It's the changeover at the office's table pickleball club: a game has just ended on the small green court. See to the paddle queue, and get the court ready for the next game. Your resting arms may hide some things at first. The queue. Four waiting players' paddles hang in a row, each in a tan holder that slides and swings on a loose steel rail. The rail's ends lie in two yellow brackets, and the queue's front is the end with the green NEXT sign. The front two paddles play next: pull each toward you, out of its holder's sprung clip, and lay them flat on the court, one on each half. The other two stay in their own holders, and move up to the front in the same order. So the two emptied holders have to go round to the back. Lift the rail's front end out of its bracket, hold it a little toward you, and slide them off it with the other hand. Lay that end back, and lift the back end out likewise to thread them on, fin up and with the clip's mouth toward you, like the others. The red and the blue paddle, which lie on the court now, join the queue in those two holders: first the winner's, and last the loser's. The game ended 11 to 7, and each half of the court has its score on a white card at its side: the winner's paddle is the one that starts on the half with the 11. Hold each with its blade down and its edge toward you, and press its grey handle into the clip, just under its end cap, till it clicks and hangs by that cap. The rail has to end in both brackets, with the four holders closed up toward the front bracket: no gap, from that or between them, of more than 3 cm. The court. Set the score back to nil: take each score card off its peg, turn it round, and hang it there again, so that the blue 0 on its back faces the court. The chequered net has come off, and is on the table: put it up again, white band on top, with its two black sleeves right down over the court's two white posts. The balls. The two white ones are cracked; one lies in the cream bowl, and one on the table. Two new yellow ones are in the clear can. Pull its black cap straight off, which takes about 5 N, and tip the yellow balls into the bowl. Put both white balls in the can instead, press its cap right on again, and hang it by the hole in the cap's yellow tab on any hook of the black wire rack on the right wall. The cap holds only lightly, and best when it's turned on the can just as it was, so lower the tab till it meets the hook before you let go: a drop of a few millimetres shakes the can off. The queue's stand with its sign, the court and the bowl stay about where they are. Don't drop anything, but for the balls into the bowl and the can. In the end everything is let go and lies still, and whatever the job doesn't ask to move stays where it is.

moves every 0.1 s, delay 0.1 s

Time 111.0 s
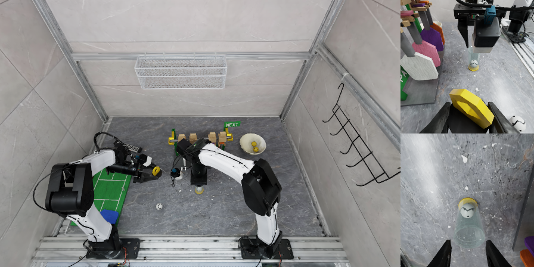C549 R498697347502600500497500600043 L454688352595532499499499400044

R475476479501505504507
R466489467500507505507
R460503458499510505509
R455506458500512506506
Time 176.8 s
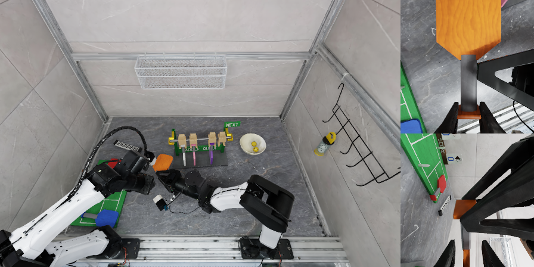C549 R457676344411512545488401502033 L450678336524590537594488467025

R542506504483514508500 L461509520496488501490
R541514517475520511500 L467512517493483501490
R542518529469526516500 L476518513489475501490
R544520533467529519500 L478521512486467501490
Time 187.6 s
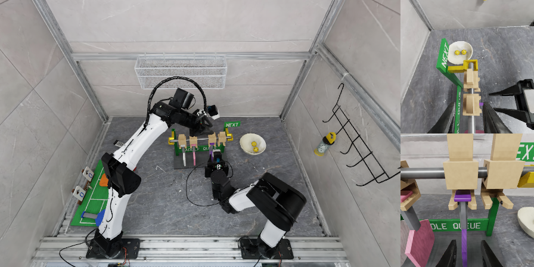C549 R515685375492512599600498508030 L514651384579560514509511401034

R494503511500498499500 L508519503493501500500
R493503511 L508518503493501500500
R493502512 L508517502493501499500
R493501512 L508516502493501499500
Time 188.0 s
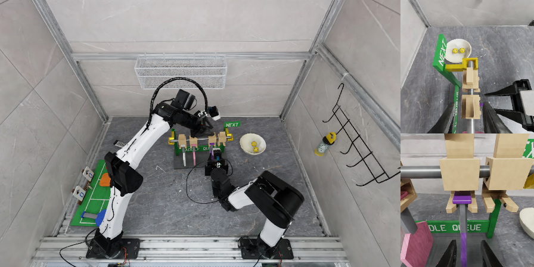C549 R515686377492513599600498509030 L514654385579560512509508401034

R493501512 L508517501493501499500
R493500512 L509520502492501499500
R493500512 L509519502493501499500
R494501512 L508517502494501500500
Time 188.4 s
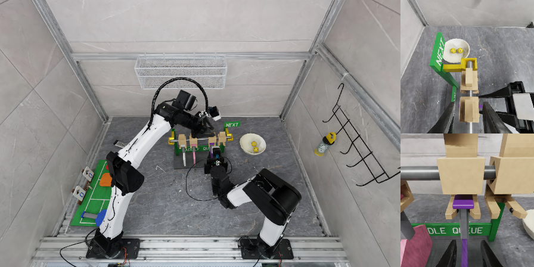C549 R514686380491513599600498509030 L515656385579560510510503401034

R494502512 L507514502495501500500
R495502511 L505511502496501499500
R494501512 L504510502496501499500
R494501512 L504511501497501499500
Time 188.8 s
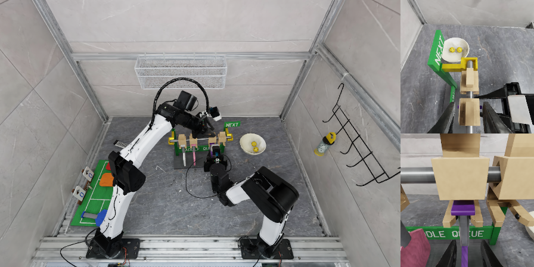C549 R514687383491513599600498509030 L516657385579561509510502401034

R494502512 L505511501497501500500
R495503512 L505511501
R495503512 L503509502
R495502512 L502504502
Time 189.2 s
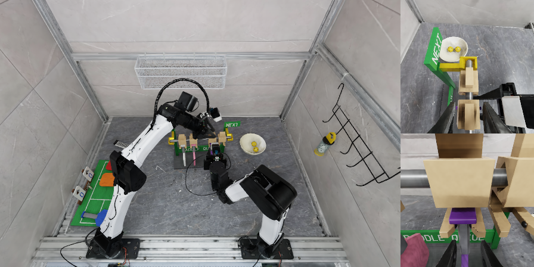C549 R514687385491513599600498509030 L516659385579561507509499400034

R494502509 L501497501
R494502506 L501495500
R495503505 L500496500
R495503504
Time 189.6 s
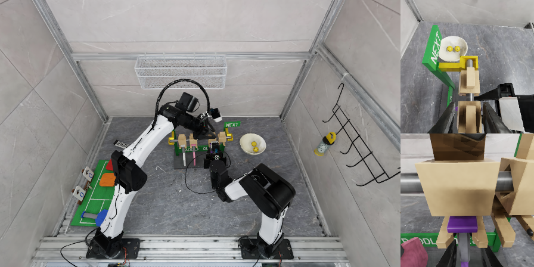C549 R513687387491512599600498509030 L517660385579561506509498400034

R495503504
R496503504
R496502503
R498500502
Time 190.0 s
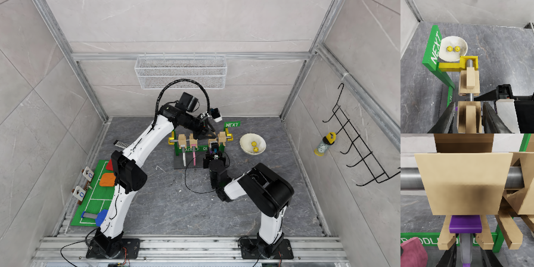C549 R513687387491513599600498510030 L517660385579561506509498400034

R498498501
R499498501
hold
hold
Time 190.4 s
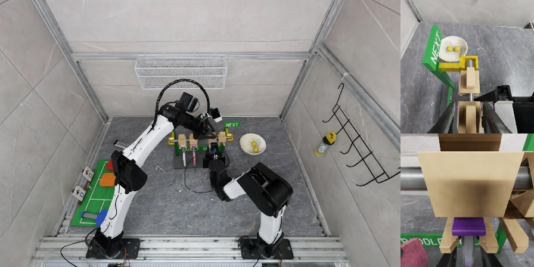C549 R512688388490513599599497510030 L517660385579561506509498400034

hold
hold
R500500500500500500470 L500499500500500500466
R500500500500500500470 L500499500500500500466
R500500500500500500488 L500499500500500500487
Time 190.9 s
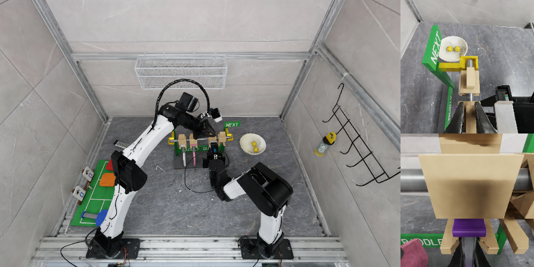C549 R512687388490512599599497510012 L517660385579561506509498400012

R500501499500500500489 L500499501501500500491
R500500499500500500489 L500500501501500500491
R500501499500500500489 L500500501501500500491
R501500493
R501500486
R503500477
R504499470
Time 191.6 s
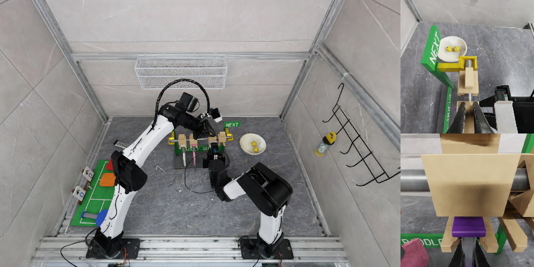C549 R512687387490512599599498510011 L517660385579561506509498400010

R505497452
R506495438
R499493435500497494490
R493492442501494488490
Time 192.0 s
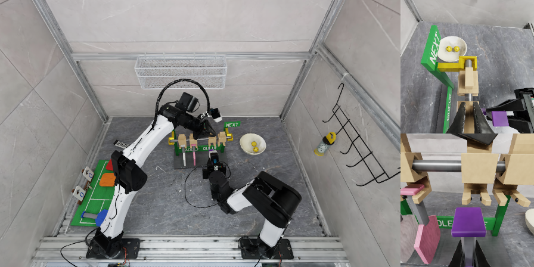C549 R511687371486512598599496515011 L517660385579561506509498400010

R480493455503488478490 L489482498500499500521
R471497463505483468490 L478465496500498501521
R464500472509479461490 L467462479497494503525
R458499478512475458490 L457476464490489508509
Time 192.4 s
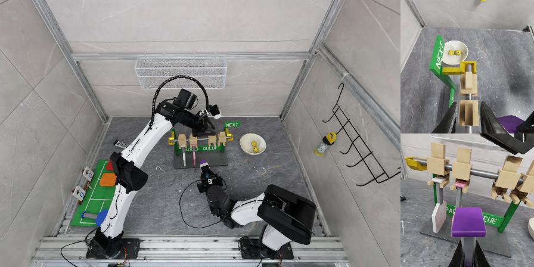C549 R503683358475511596595482527012 L516654385580559508509501400029

R452496483515472459490 L451502448482484513513
R446492486518470460490 L454494449486481511509
R443493487521469461490 L452496451488477510509
R442496486523468462490 L454499455489475509500
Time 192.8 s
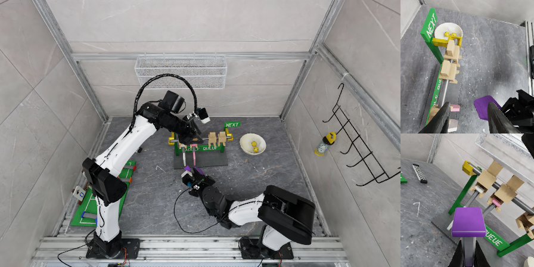C549 R489681353454512588568441544012 L500650371572569511524491403047

R442497486526467463490 L453508458489473510500
R443496486529466465490 L452515462488471510500
R443494487532466468490 L449521465488469510500
R445494488533467471490 L447524466488467510500
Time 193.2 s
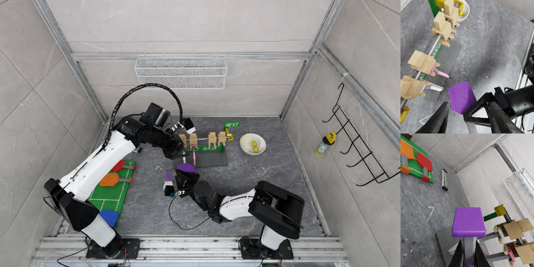C549 R471680350432513572527413541012 L485651356561576521547486413050

R446493488536467474490 L446524466489466510500
R446493487537467476490 L446525466490466510500
R463495489527476483490 L444526465491465510500
R481499490517485490490 L442529463491465510500
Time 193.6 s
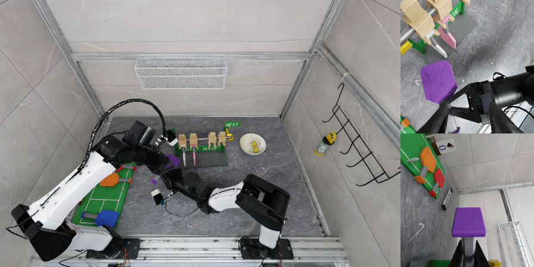C549 R456678349417511555498401517012 L471656347549582530569485429050

R495501492508492494490 L440530462491464510500
R499502496504496497490 L438530461491464510500
R500501498501498498490 L455523473492472508500
L471517484493482507500
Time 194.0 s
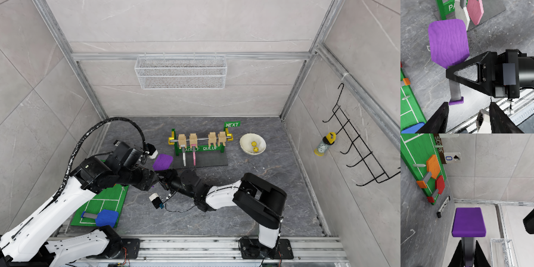C549 R451677347411511545489401502012 L453663334533585541589486457050

L485513493494489506500
L489513495494494506500
R501498501 L491512494494496506500
R500497500 L491511494494497506500
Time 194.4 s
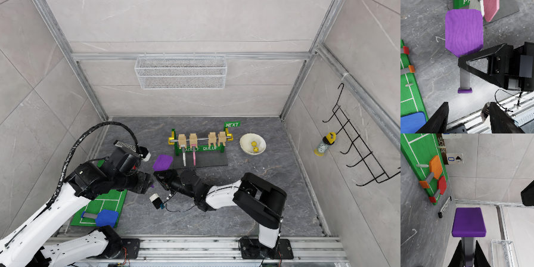C549 R451678346411513544487401502012 L449664333528586542593487466050

R500497500 L493510495495497505500
R500497500 L495506496497498503500
R500497500 L497503497
R500497500 L499501498
